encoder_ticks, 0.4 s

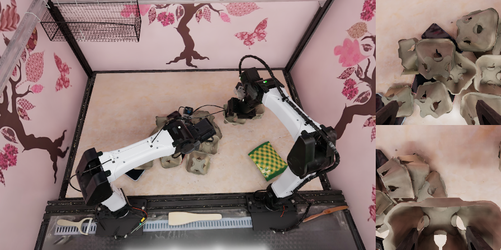R joints 16 97 86 -65 -14 20, 338 -170 163, 15 29 -95, -3 -95 -30, 55. L joints -61 92 81 -65 -33 -45, 238 58 184, 57 10 -82, -15 -96 -22, 92. Camera -126 47 917, 49 -2 -87, -4 -100 0
2227,3157,3026,1311,1892,2276,55,1359,3098,2965,1305,1672,1536,92

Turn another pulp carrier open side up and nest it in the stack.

2125,3213,3118,1225,1962,2128,67,1305,3234,3042,1197,1545,1396,92
